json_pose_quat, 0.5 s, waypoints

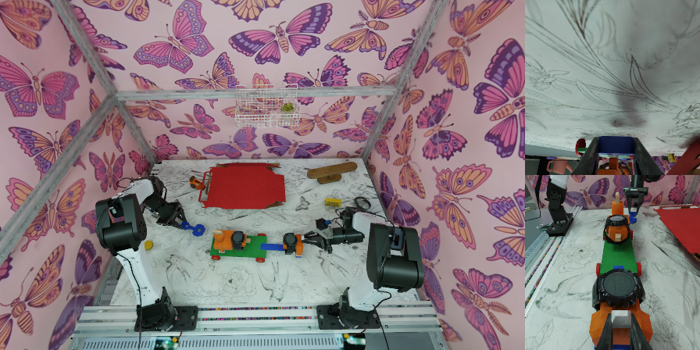R 230 -175 124, 5 95 -31, 100 -6 -1, 15. L 336 318 46, -15 -44 -88, 95 -32 0, 32. Camera -107 -27 906, 63 0 -77, -1 -100 -1
{"right": {"position": [0.230, -0.175, 0.124], "rotation": [0.404, -0.590, -0.555, -0.425], "gripper": 0.015}, "left": {"position": [0.336, 0.318, 0.046], "rotation": [0.140, 0.790, 0.564, -0.195], "gripper": 0.032}}

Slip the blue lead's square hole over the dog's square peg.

{"right": {"gripper": 0.014}, "left": {"position": [0.370, 0.228, 0.148], "rotation": [0.245, 0.924, 0.282, -0.081], "gripper": 0.000}}
